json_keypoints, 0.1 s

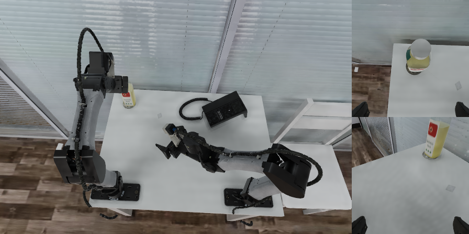R 204 82 131, 51 77 -39, 83 -55 1, 93. L 372 300 255, 61 3 -79, 4 -100 -1, 93. Camera -168 43 952, 50 0 -87, 4 -100 2
{"right": {"points": [142.3, -9.5, 177.1, 157.0, 113.7, 130.3, 250.9, 51.2, 131.3]}, "left": {"points": [298.7, 296.6, 350.2, 374.6, 244.1, 255.0, 369.9, 356.6, 255.8]}}

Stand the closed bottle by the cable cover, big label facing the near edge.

{"right": {"points": [142.4, -9.5, 177.2, 156.9, 113.7, 130.2, 251.0, 51.1, 131.2]}, "left": {"points": [290.1, 297.7, 355.5, 368.3, 245.3, 262.0, 363.6, 358.1, 263.1]}}
